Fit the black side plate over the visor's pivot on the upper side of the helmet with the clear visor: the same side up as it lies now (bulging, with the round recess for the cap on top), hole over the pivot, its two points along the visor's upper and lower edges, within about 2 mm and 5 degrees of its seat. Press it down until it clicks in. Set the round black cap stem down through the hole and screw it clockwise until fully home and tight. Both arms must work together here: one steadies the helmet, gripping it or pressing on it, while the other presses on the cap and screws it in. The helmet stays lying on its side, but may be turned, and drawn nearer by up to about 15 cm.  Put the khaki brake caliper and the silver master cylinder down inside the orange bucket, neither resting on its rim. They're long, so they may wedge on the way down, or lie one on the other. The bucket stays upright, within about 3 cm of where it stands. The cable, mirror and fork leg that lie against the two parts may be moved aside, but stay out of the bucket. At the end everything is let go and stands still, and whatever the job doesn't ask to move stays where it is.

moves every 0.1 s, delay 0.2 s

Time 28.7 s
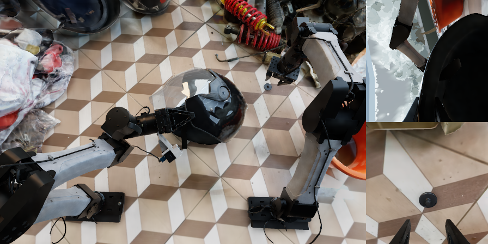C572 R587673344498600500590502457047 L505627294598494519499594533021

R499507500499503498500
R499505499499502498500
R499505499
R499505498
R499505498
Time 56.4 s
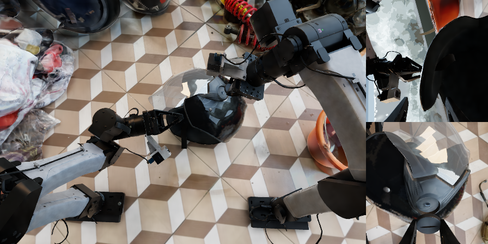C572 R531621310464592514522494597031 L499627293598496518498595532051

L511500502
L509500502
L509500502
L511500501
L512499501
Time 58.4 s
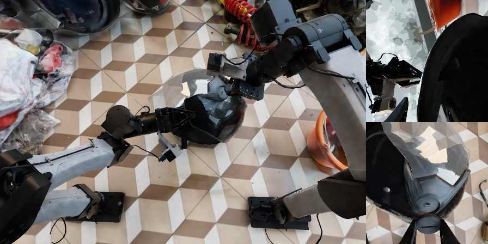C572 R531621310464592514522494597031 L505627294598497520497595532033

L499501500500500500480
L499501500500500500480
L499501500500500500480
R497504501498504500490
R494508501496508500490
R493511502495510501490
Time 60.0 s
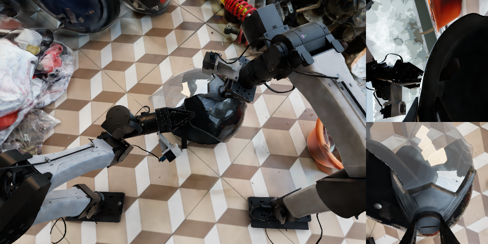C572 R528627311464593512534501594031 L505627294598496519497595532021

R499506500
R499506500
R499506501499500498504
R499506501499500498490
R499506500499500498493
R499506501499500498493
R499506501499500498493
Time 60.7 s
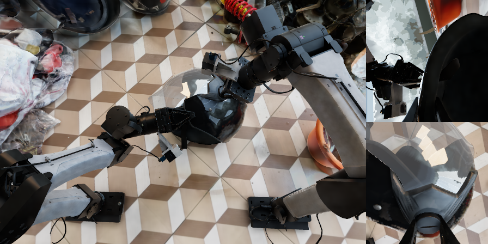C572 R528627311464592512534501594031 L505627294598496519497595533021

R499506501
R499506501
R499506501
R499506501
R499506501499500498514
R499506501499500498510
R499506500499500498507
R498506497498499499500
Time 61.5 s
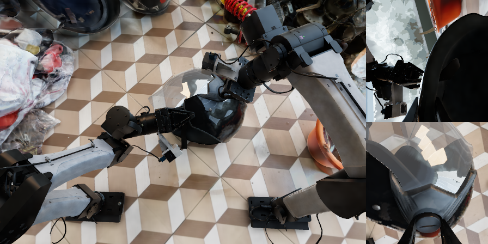C572 R528627312465593514535499594041 L505627294598496519497594533021

R498506497
R498506497498499499500
R498506497497499499500
R498506497497499499500
R498506497498499499500
R498506497498499499500
R499504497
R500501496
R501499496
R501496496
R502493496498500499500
R502489497
R502489497
R501489497
R502490497
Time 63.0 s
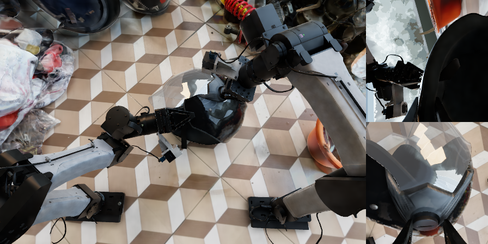C572 R529627312466593512535501594041 L505627294598496519497594533021

R501490498
R501489499
R501489499
R500491499
R501495499
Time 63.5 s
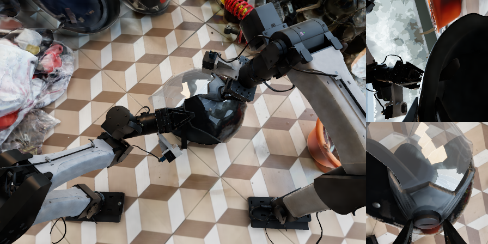C572 R529626311466593512535501594041 L505627294598496519497594533021

R501498498
R500498499
hold
hold
hold
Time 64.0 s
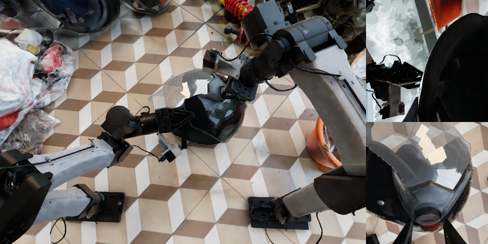C572 R529625311466593511535501594041 L505627294598496519497594533021

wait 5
R500499500501500501470
R500499500501500501470
R500499500501500501484
hold
hold
hold
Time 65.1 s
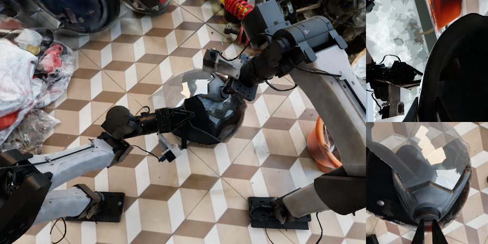C572 R529624311466593513535500594012 L505627294598496519497594533021

R500502499504488498500
R500503499509476496500
R500502500513465495500
R500502500515460494500
R499505500512469495500
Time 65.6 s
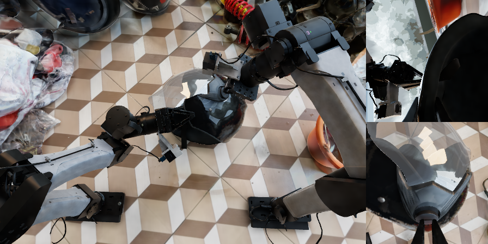C572 R529624311465593513515492599012 L505627294598496519497594533021

R497509501507479497500
R497512501503488498500
R496513501501493498500
R495515500499495498500
R495517499497496498500
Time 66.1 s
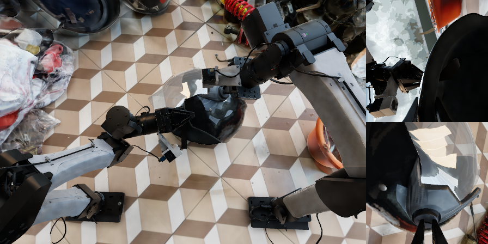C572 R528626311465593513494484598012 L505627294598496519497594533021

R495517499488518501500
R495516499480539503500
R496516499473557506500
R495516499469567507500
R495516499467572508500
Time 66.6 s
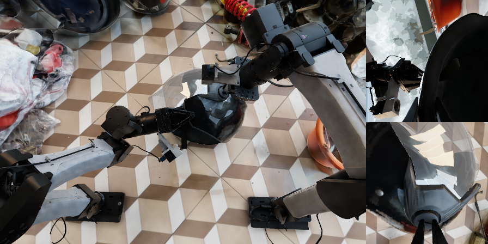C572 R528626312465593514527496596012 L505627294598496519497594533021

R495516499466574508500
R496515499466575508500
R497514501466576508500
R497516500471563506500
R497518500476549504500
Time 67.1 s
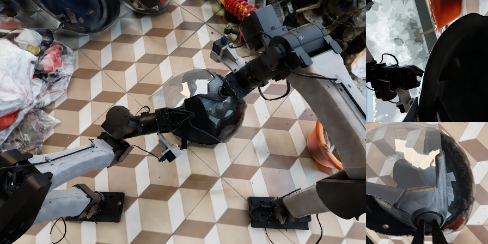C572 R529627311465593512588528538012 L505627294598496519497594533021

R497518500475551504500
R497518500472559505500
R497518500469567506500
R497518500467571506500
R497518500466573506500
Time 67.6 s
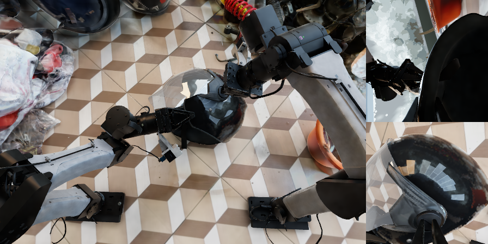C572 R529627310464592512589538475012 L505627294598496519497594533021

R498518500466575506500
R498518500465575506500
R498518500465576506500
R500509500474556505500
R503500499482536503500
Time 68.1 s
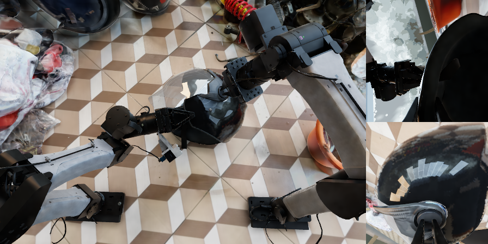C572 R528627310463592513529525408012 L505627294598496519497594533021

R506492499490520501500
R508484500495511500500
R507489499497506499500
R506497499496504498500
R505505499495503498500
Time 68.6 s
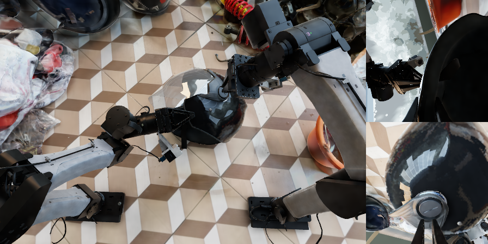C572 R528621309461591515500517401012 L505627294598496519497594533021

R504505500496502498500
R504505501497502498500
R504505502497502498500
R503505502498502498500
R502504502
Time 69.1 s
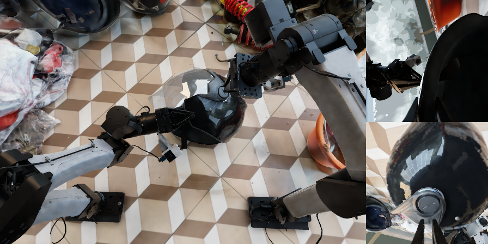C572 R529622309462591514498514401012 L505627294598496519497594533021

R502503501
R501502501
hold
hold
hold
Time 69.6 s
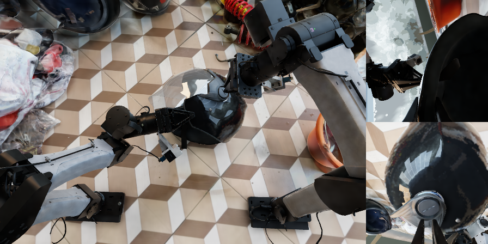C572 R529623309463592513497513401012 L505627294598496519497594533021

R505500502505494496540 L500500500500500500540
R510499504509488492540 L500500500500500500540
R514499505513483489535 L500499500500500500532
R516497505516480488514 L500495500
R518496505517479487507 L500494500503500499500
R519495503518478487500 L500493500504500498500
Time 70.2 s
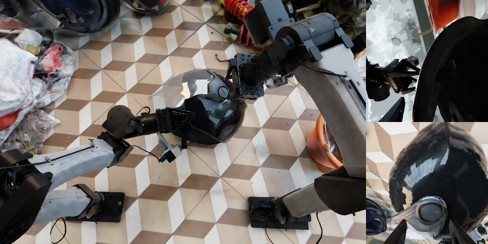C572 R532623310469594516509519402064 L505629294598499519496596529060

R520494504519477487500 L500494500504500498500
R519493506519477487500 L500494500503500498500
R518493508520477487500 L488495497503500499500
R517494509520477487500 L477498495
R517495509520477487500 L467499492
